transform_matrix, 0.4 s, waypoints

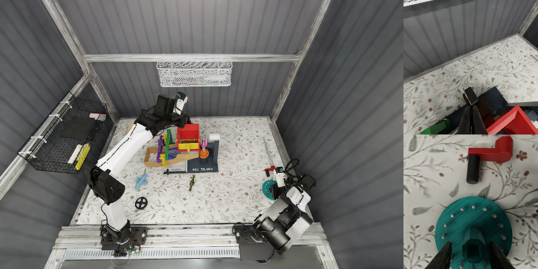R 195 -435 40, 49 5 -87, 7 -100 -2, 44. L 465 28 314, 71 -40 -58, -49 -87 0, 0. Camera -119 -55 894, 63 0 -78, -1 -100 -1
right matrix: 0.871 0.068 0.486 0.195 0.052 -0.998 0.047 -0.435 0.488 -0.016 -0.873 0.040; gripper: 0.044
left matrix: 0.504 -0.493 0.709 0.465 -0.283 -0.870 -0.403 0.028 0.816 0.003 -0.578 0.314; gripper: 0.000

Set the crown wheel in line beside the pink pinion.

right matrix: 0.863 0.056 0.502 0.201 0.048 -0.998 0.028 -0.440 0.503 0.000 -0.865 0.040
left matrix: 0.498 -0.496 0.712 0.465 -0.285 -0.869 -0.406 0.028 0.819 -0.001 -0.573 0.314
